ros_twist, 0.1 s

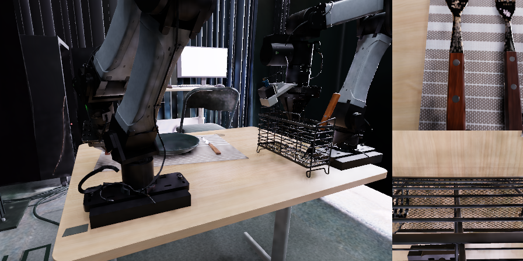R 29 -118 135, 0 -1 -100, 100 -2 1, 1. L 238 358 47, 64 -6 -77, -12 -99 -3, 14. Camera -423 365 249, 89 -38 -24, -39 -92 0

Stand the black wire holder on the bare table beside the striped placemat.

right_twist: {linear: {x: -0.001, y: -0.006, z: -0.003}, angular: {x: 0.00, y: 0.00, z: 0.00}}
right_gripper: {position: 0.000}
left_twist: {linear: {x: 0.000, y: 0.000, z: 0.000}, angular: {x: 0.00, y: 0.00, z: 0.00}}
left_gripper: {position: 0.000}
